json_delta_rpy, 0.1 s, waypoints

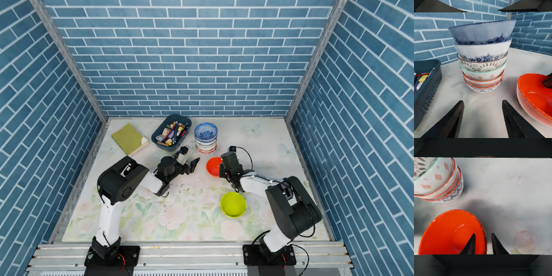R 368 -165 55, 69 7 -72, -2 -99 -12, 29. L 427 4 68, 75 -64 -18, -65 -76 0, 64. Camera -127 -58 883, 64 -1 -77, -1 -100 0

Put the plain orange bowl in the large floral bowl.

{"right": {"position": {"x": 6.9, "y": 1.7, "z": 4.2}, "rotation": {"roll": 0.9, "pitch": -1.3, "yaw": 0.6}, "grip": 0.19}, "left": {"position": {"x": -0.4, "y": 0.4, "z": 0.6}, "rotation": {"roll": 0.0, "pitch": -0.1, "yaw": 0.0}}}
